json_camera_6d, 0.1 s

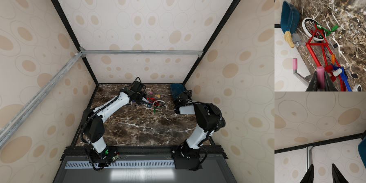R 477 3 759, 79 -51 34, -10 44 89, 33. L 71 71 707, 57 26 78, -54 83 12, 12. Camera 793, 1 -65 -76
{"right": {"position": [0.477, 0.003, 0.759], "rotation": [0.601, 0.744, -0.293, -0.102, 0.435, 0.895], "gripper": 0.033}, "left": {"position": [0.071, 0.071, 0.707], "rotation": [0.623, 0.491, -0.609, -0.541, 0.833, 0.118], "gripper": 0.012}}

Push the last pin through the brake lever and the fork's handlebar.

{"right": {"position": [0.476, 0.003, 0.759], "rotation": [0.603, 0.742, -0.292, -0.103, 0.436, 0.894], "gripper": 0.033}, "left": {"position": [0.071, 0.070, 0.708], "rotation": [0.781, 0.404, -0.477, -0.418, 0.905, 0.082], "gripper": 0.011}}
